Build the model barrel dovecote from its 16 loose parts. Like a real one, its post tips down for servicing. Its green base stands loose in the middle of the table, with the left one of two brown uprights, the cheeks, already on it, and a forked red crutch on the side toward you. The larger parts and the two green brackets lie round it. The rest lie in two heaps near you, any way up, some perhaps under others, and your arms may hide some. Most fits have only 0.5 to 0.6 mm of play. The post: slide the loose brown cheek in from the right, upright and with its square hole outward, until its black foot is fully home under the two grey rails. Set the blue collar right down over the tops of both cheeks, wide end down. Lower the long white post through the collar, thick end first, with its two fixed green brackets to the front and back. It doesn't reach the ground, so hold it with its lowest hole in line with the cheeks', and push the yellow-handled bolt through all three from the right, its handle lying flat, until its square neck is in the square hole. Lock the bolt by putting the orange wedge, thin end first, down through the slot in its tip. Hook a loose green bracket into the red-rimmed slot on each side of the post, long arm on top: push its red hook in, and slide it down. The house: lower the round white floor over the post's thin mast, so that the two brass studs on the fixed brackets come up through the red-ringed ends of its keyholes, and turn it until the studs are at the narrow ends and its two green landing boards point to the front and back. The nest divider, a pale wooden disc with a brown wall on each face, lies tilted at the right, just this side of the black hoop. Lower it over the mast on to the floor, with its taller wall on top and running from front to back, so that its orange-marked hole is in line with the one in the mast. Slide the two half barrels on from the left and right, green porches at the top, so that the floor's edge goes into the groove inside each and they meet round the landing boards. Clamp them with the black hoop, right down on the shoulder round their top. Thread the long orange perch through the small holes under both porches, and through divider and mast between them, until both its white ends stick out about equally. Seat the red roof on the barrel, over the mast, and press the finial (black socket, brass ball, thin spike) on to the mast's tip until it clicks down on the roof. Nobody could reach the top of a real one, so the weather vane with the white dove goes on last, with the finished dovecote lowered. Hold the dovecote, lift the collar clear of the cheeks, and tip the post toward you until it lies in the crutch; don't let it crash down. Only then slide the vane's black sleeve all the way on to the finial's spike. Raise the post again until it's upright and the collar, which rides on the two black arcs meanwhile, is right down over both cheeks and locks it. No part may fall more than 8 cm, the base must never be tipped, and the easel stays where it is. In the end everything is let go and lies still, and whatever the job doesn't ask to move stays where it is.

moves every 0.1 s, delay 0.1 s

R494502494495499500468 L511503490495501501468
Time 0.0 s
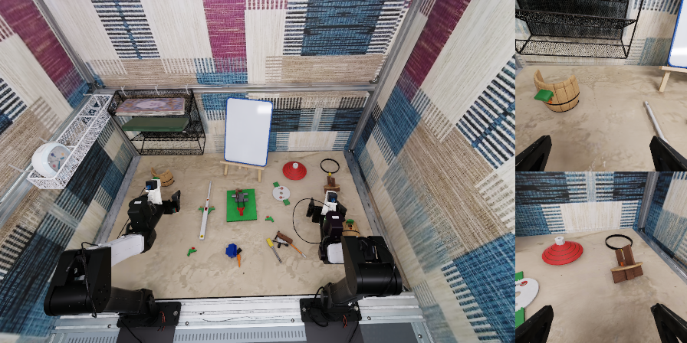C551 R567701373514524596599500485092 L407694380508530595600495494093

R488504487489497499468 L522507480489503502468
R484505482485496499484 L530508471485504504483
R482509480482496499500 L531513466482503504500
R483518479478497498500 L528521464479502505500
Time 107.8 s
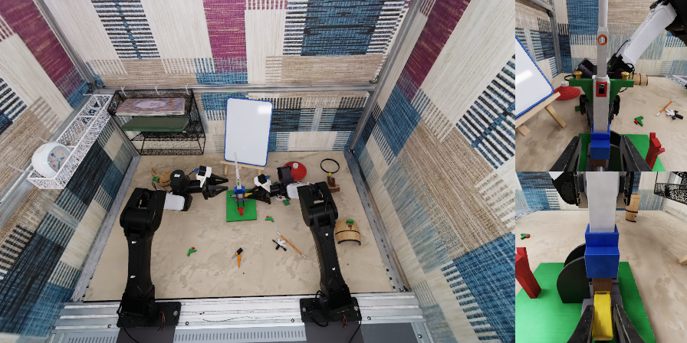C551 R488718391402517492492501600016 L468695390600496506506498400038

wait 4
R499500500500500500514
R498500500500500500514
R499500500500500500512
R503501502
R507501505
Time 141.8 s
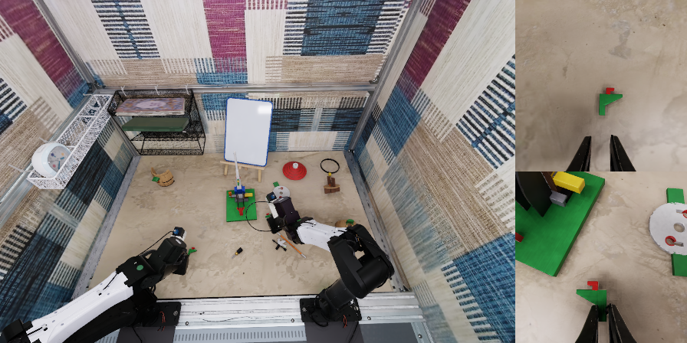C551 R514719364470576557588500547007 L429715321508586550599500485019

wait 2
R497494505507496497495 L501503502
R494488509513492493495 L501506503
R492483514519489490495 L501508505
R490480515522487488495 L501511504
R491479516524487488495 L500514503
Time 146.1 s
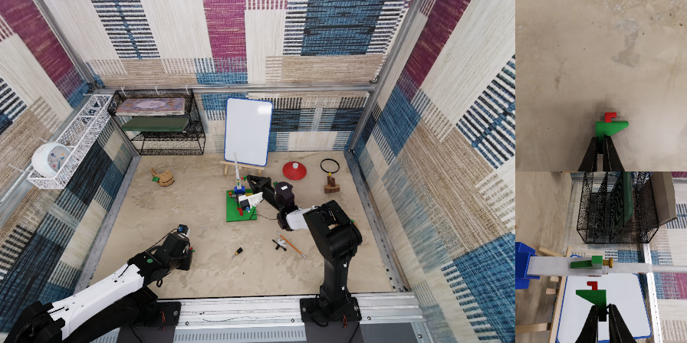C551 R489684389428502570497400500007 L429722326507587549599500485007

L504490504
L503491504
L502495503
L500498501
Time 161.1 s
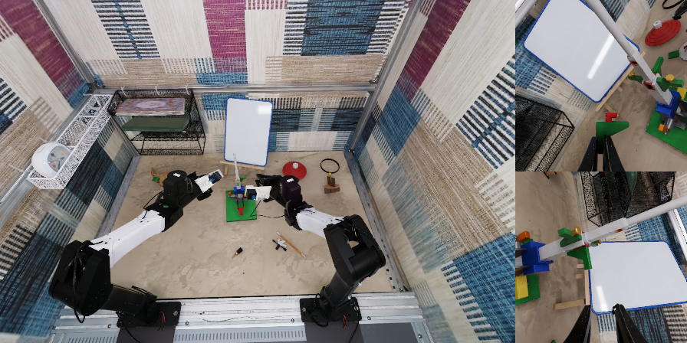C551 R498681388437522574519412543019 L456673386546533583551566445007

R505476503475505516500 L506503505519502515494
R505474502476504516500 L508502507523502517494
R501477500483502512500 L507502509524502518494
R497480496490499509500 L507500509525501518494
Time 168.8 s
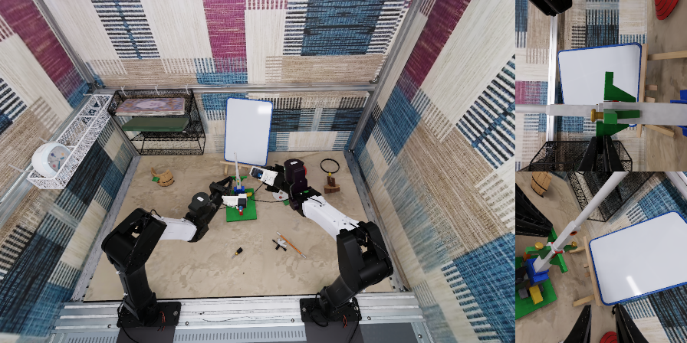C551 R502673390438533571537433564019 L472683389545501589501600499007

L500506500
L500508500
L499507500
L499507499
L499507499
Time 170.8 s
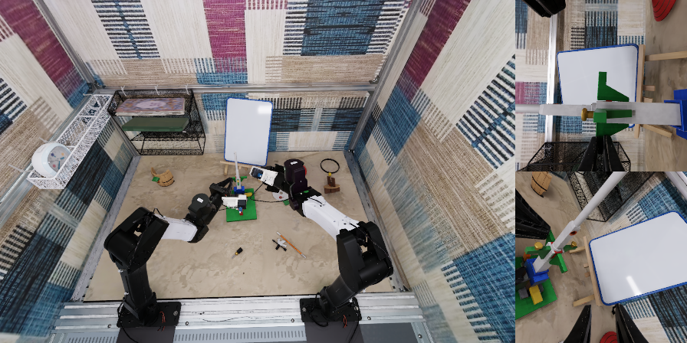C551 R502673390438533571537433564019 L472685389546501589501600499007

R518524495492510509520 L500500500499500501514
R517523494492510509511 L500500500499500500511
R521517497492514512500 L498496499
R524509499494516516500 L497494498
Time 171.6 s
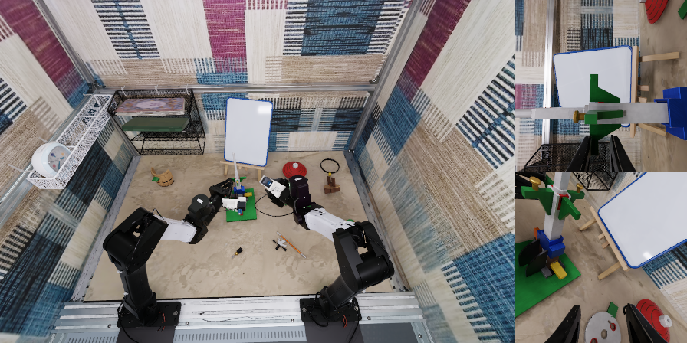C551 R511692385446540574558454568040 L472686388547503588499600497019

R522508499496515513500 L493493490
R523509499496516514500 L491489489503498498500
R520509499496514512500 L492485490504498497500
R522514499495514513500 L485474492508501495500
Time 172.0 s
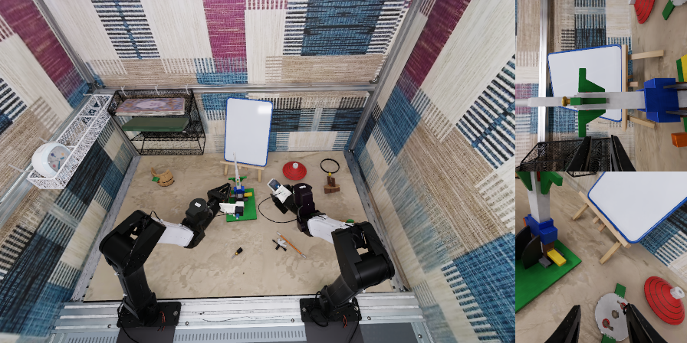C551 R518699383451542577570467563040 L470690384547507588497600494019

R523517500494515514500 L479465494510505493500
R521517499495513512500 L480464495511505493500
R521519498494513511500 L476457498512508492500
R519516499495513510500 L478456496513511491500
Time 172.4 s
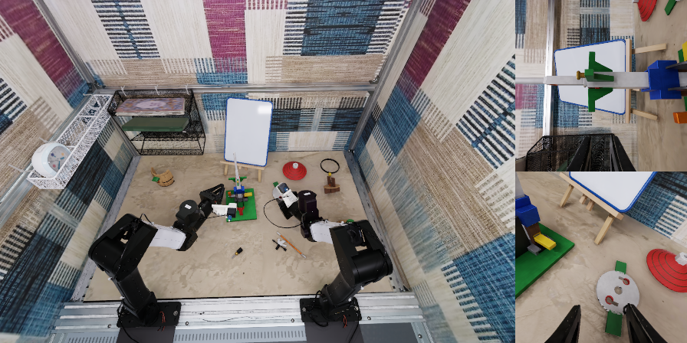C551 R524707381457544579581480556040 L464686382550503587499600497019

R520517499495513510500 L476456495512512491500
R518516498495512509500 L478459496512511492500
R516512499496510508500 L486464495510510493500
R513507500498508506500 L489470495509508494500
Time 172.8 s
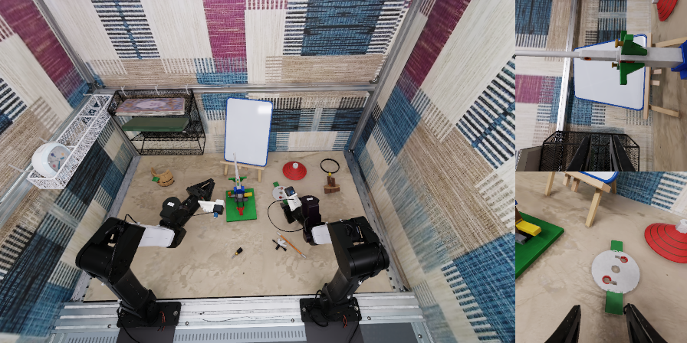C551 R529714379461548579587491548040 L455678383556494582505600504019

R511505501499507505500 L491474496507506495500
R509505500499506504500 L491475497507504496500
R508504501499505503500 L491477497507503496500
R508504501500505503500 L491477498507502496500
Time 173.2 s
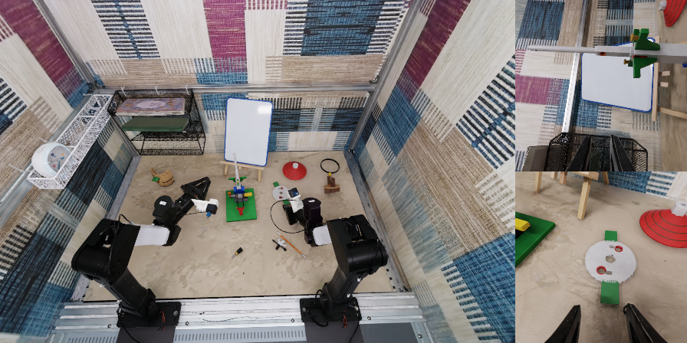C551 R532717378464549579590496544040 L452675382561490579507600507019

R508503501500505503500 L491478499506502496500
R508504500500505503500 L491479499506501496500
R507503500500505502500 L491479499506501496500
R505500501501504501500 L494480499506500497500
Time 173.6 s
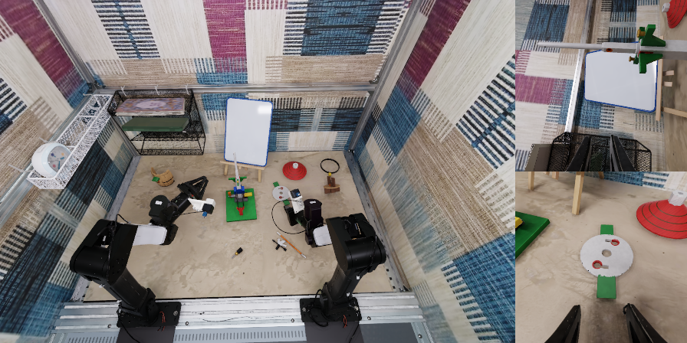C551 R533719378465550579591499541040 L449674382563488577509599508019

R504499501501503501500 L496481500505500497500
R504498502 L497482500505499497500
R503498502 L496482500505499497500
R504498502 L496483501505499497500
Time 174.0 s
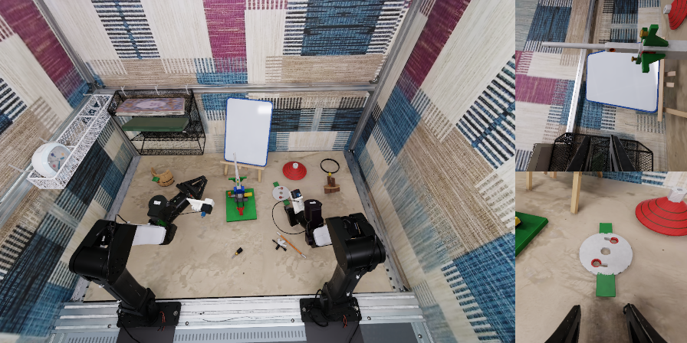C551 R534719378465550579592500540040 L449673382564488576509599508019

R504498501 L496483501505499497500
R503499501 L496484501505499498500
R502499501 L498487501504499498500
L499491501
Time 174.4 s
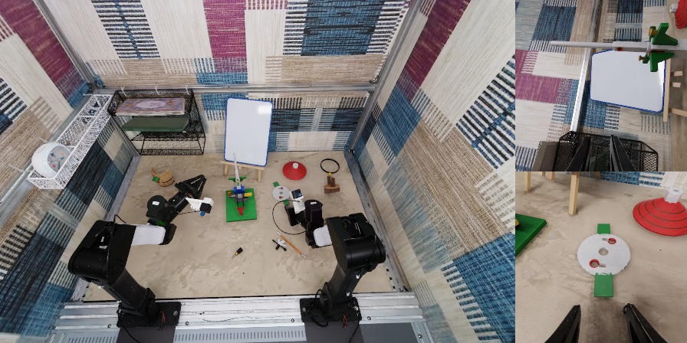C551 R534719378466549580592500539040 L448670381563485576511599511019

L499495502
hold
hold
L500502501
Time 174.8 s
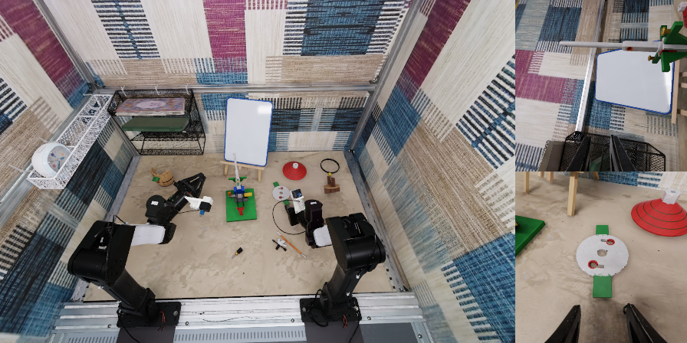C551 R535719378466549580592500539040 L448668381563482576512598513019

L500503501
L500503501
L500502501
L500503501
L500502501
L500503501
L500502500
R496504506 L500502500
R493509513 L500502500
R491511516 L500502500
R492506519 L500502501
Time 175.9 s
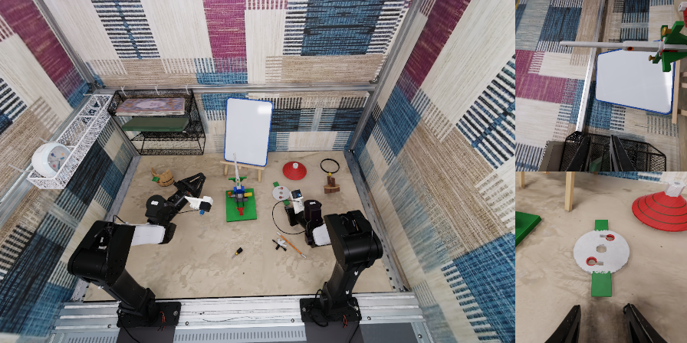C551 R535722379467551579593501538040 L448668382563482576512598514019

R490502518504500501500 L500502500
R490502518504500501500 L500502500
R491504515 L500502500
R492506511 L500502500
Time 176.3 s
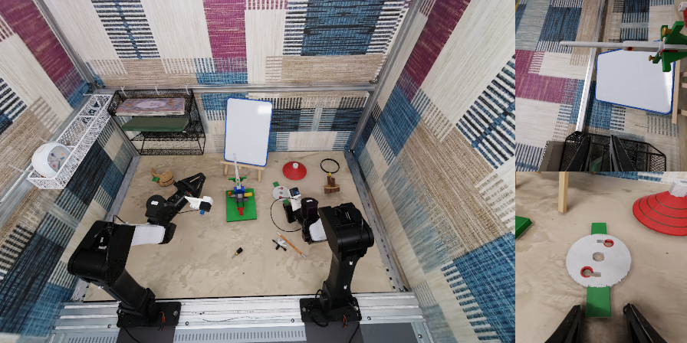C551 R533724385467549581593500537040 L448668382563482576512598514019

R493508507 L500502500
R494509504 L500502500
R495509502 L500502500
R496509499497499499500 L500502500
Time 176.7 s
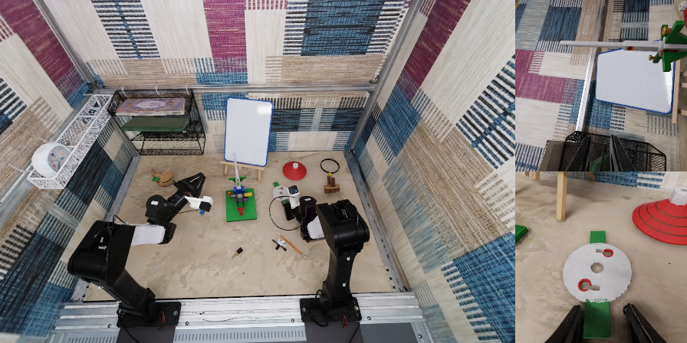C551 R532724388467546582593500537040 L448668382563482576512598514019

R496509498497499499500 L500502500
R496509498496499499500 L500502500
R496509498496499499461 L500502500
R496509497496499499461
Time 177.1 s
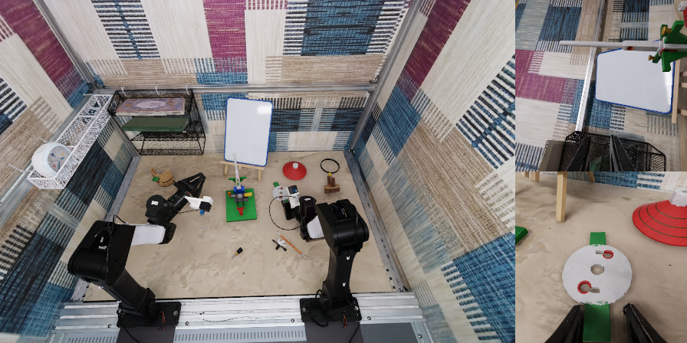C551 R532724388467546582593500537031 L448668382563482576512598513019

R499509496497500498478
R500509496497500498478
R500509496497500498478
R501503496497500499490
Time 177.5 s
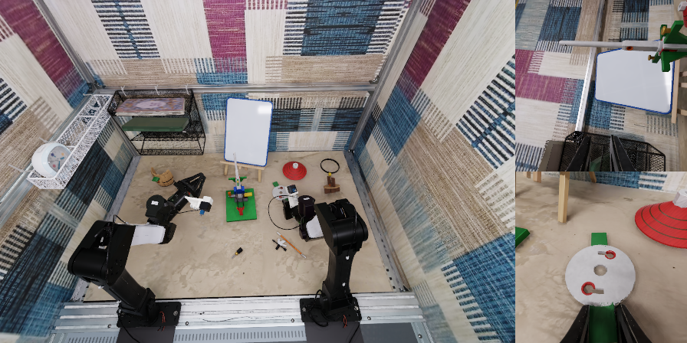C551 R531724389467546582593500537023 L448668382563482576512598513019

R501498495497500499490
R501492496497500499490
R501486496
R502483496
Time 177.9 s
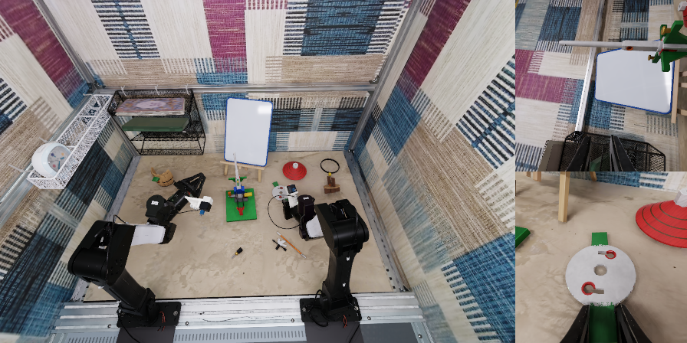C551 R531724388467548582593500537023 L448668382563482576512598513019

R502479498
R501480501
R501482503
R500483505504500501490
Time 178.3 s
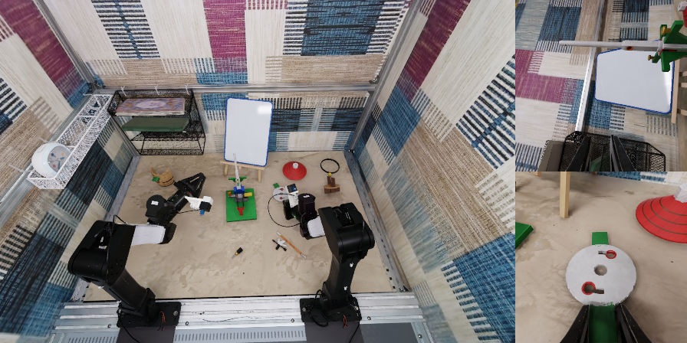C551 R531723386468552579593501537023 L448668382563482576512598513019

R500483505504500501490
R500483505504500501490
R500483505504500501490
R500484505505500501490
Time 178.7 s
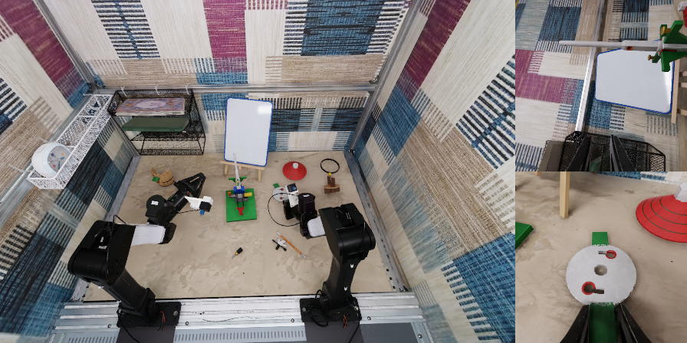C551 R531722386468553579593501537023 L448668382563482576512598513019

R500485506505500501490
R499485507506500501490
R499486507506500501490
R499488506505500501490
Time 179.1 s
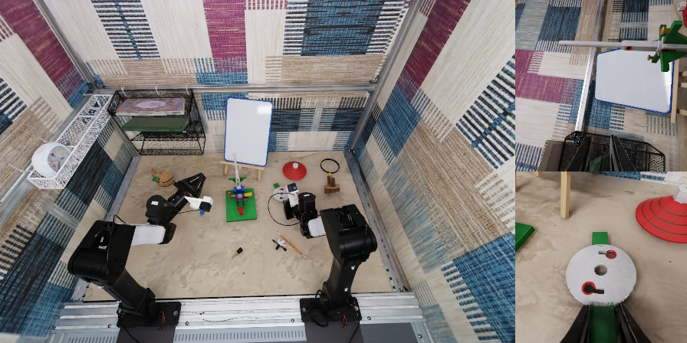C551 R531721386468553579593501537023 L448668382563482576512598513019

R499490506505500501490
R500492505504500501490
R500494504503499501490
R500497502
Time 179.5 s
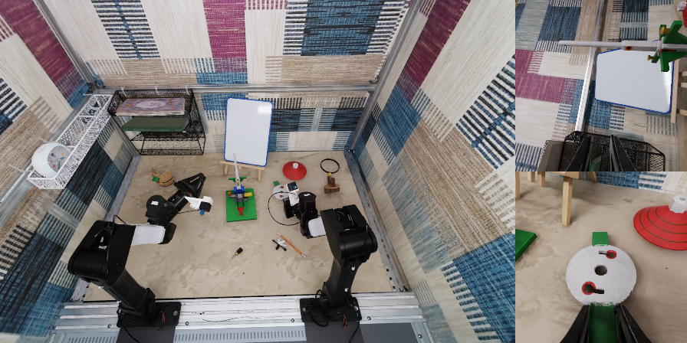C551 R531719387468550580593500537023 L448668382563482576512598513019

hold
hold
R499501499
R499501499
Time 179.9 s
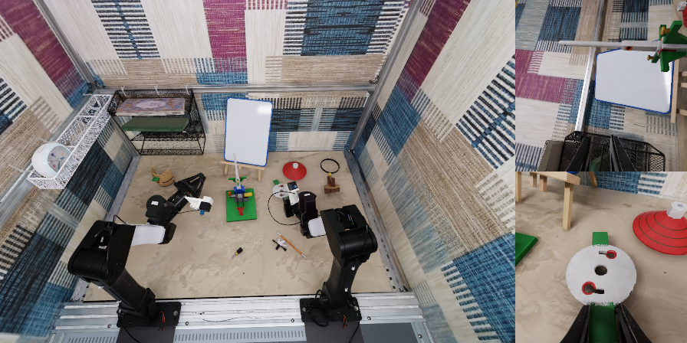C551 R531718387467549581593500537023 L448668382563482576512598513019

hold
hold
hold
hold
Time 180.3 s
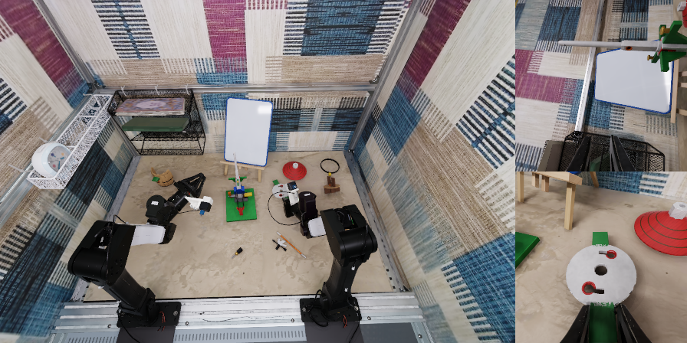C551 R531718387466549581592500538023 L448668382563482576512598513019

hold
R496487493498500499490
R492472486498498499490
R490460481498498499490
R488461479497497499490
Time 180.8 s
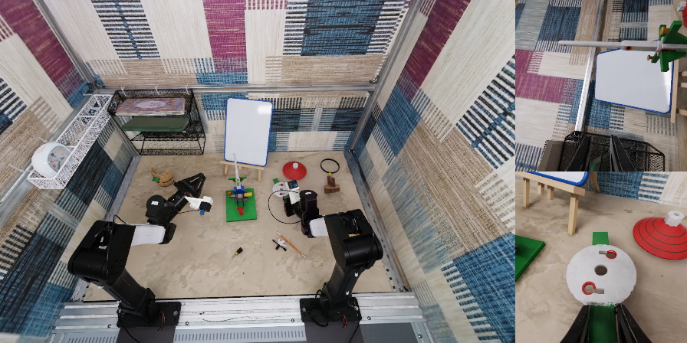C551 R530711386466547581592500539023 L448668382563482576512598513019

R487467476494497498490
R487469474491497498490
R486461471492497498490
R485454470493497498490
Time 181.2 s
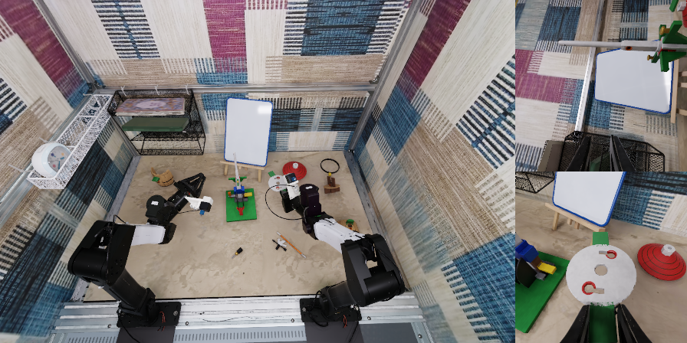C551 R525692381461544581590499544023 L448668382563482576512598513019

R485453469492497498490
R486455469491498498490
R488459469489498497490
R489462468488498497490
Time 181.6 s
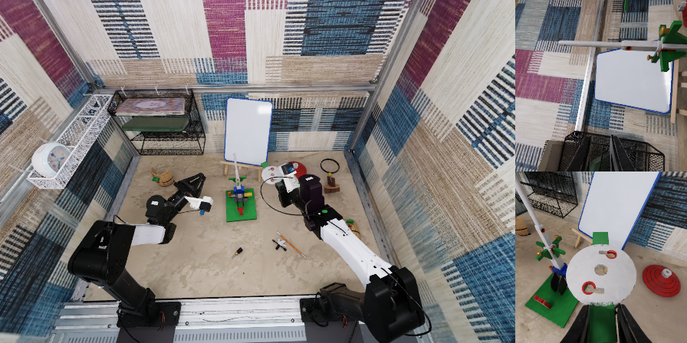C551 R518669373455541579587498550023 L448668382563482576512598513019

R489461468489499497490
R489460468490499497490
R485458473491498497490
R482455479492498497490
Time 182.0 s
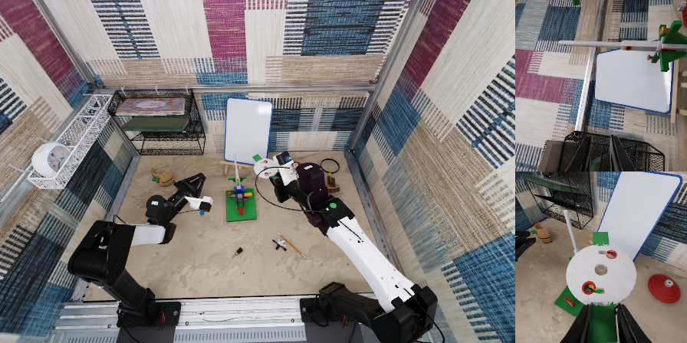C551 R512647365450541576583499555023 L448668382563482576512598513019

R471465498492499497490
R462479514492499497490
R463504527491500496490
R468520532491501495490
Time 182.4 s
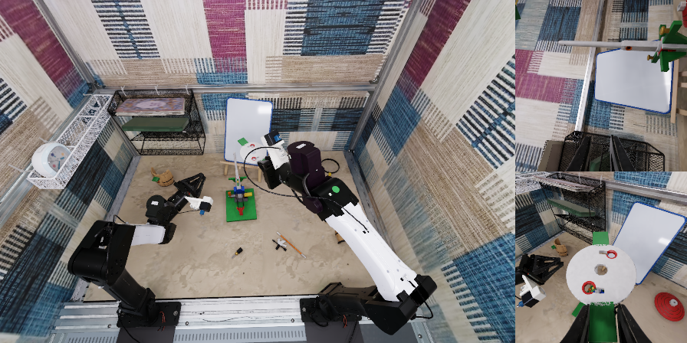C551 R501628365445539574580500560023 L448668382563482576512598513019

R475522529492502496490
R475517529495502497490
R475512527497502499490
R477511524497502499490
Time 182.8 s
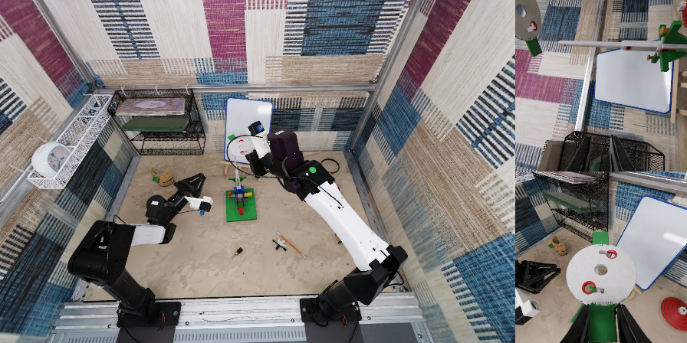C551 R492631375446545571580500561023 L448668382563482576512598513019

R481514520497501500490
R484515517
R489513511
R491512509
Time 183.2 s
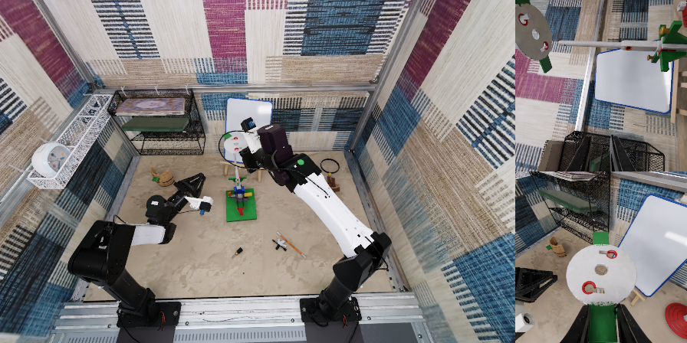C551 R488634380446547570579500561023 L448668382563482576512598513019

R493513506
R493515505
R494520504
R495519502
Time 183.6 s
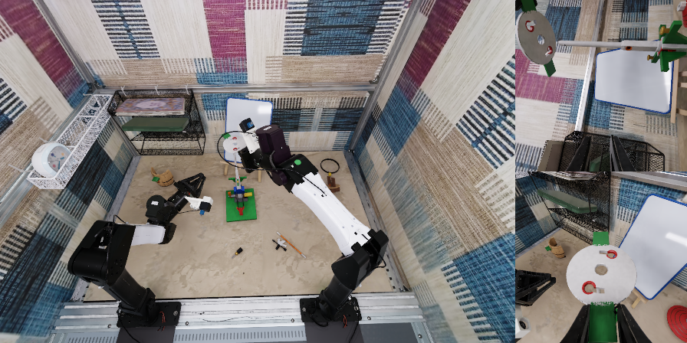C551 R487636382446546570580501561023 L448668382563482576512598513019

R496515501
R496513500
R496512499
R497508499
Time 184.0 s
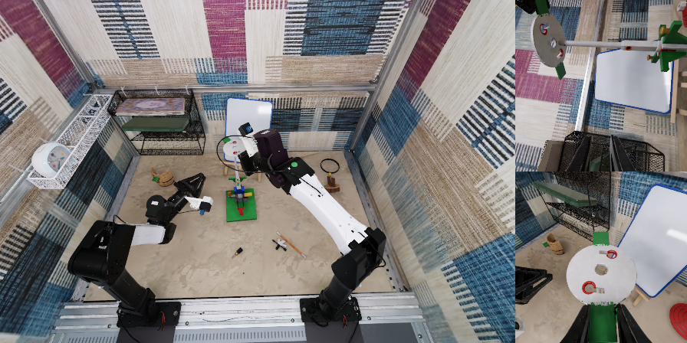C551 R486641383446548570580501561023 L448668382563482576512598513019

R497503498
R497501498
R498501498
R498502497
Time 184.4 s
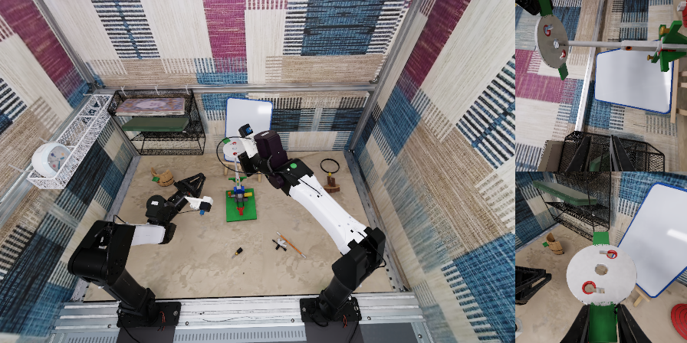C551 R486642383446547570580501561023 L448668382563482576512598513019

R498503497
R499503498
hold
hold
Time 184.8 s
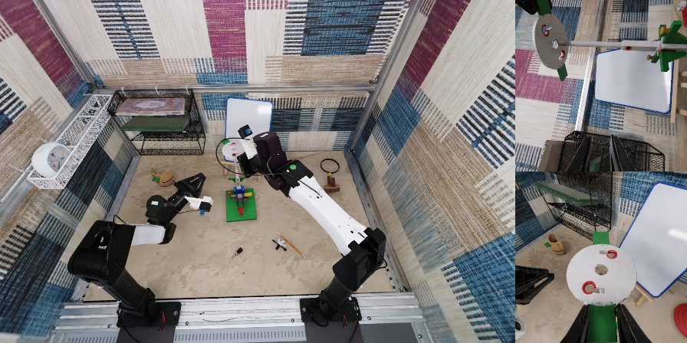C551 R485642382446547570580502561023 L448668382563482576512598513019

hold
hold
hold
hold
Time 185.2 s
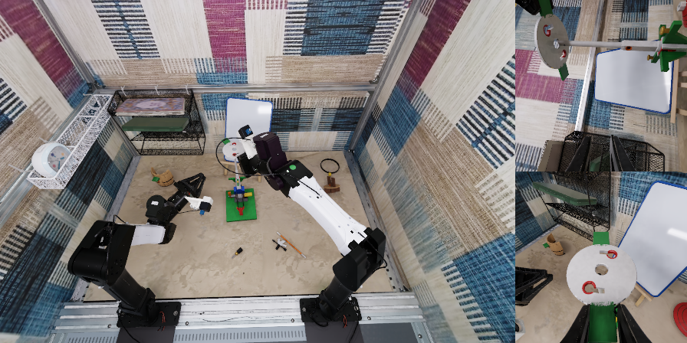C551 R485643382446547570580502560023 L448668382563482576512598513019

R499502498501500499490
R498504496502500498490
R498505495503499498490
R498503497503499498490
hold
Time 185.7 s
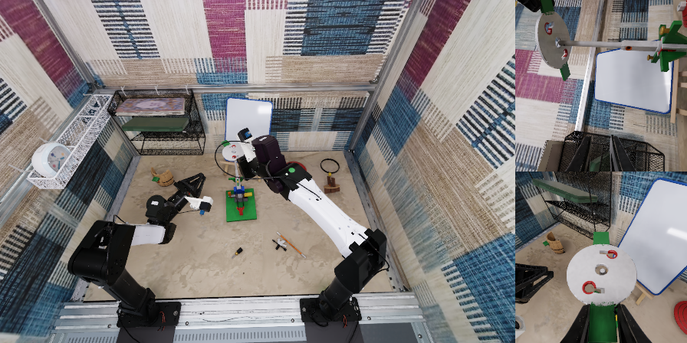C551 R485644381447547570580501560023 L448668382563482576512598513019

R499497502
R499498501
hold
hold
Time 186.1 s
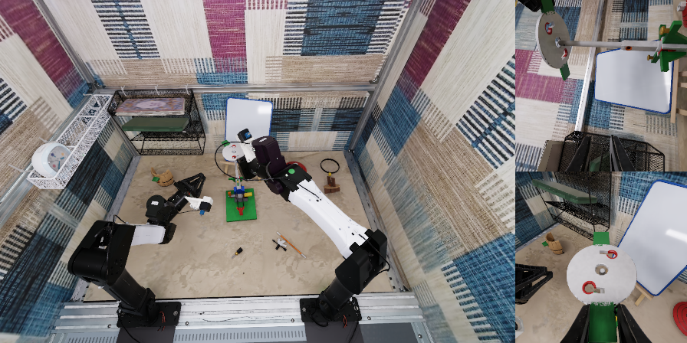C551 R485644381447546571580500560023 L448668382563482576512598513019

hold
hold
hold
R500502501
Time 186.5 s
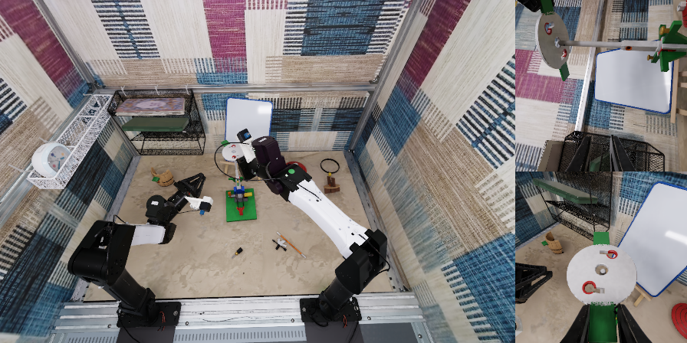C551 R485644381447546571580499560023 L448668382563482576512598513019

R501505501
R501508502
R502510502
R502513501
